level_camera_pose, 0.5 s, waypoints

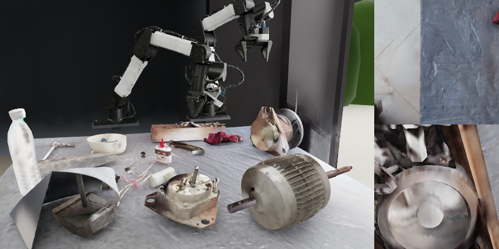R 30 268 1187, -14 98 -16, -15 -18 -97, 79. L 283 59 1279, 11 90 -43, -96 -2 -27, 94. Camera 369, 0 26 97, 100 0 0
R508567547486598484485482403079 L571515570511590457404498473094

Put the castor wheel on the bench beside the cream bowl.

R509578546488598484484482403080 L571515570510590457404498473094
